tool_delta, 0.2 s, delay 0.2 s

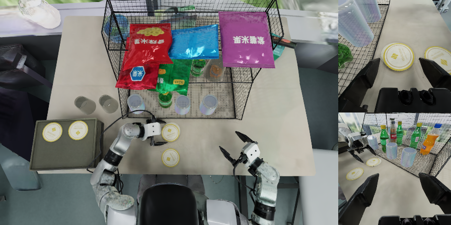R 224 727 84, -61 34 72, 77 1 64, 82. L -27 813 131, 81 58 7, 8 0 -100, 81. Camera 843, -1 96 26, 100 1 0

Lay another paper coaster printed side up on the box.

R500500500500500500501 L499498512501500500501
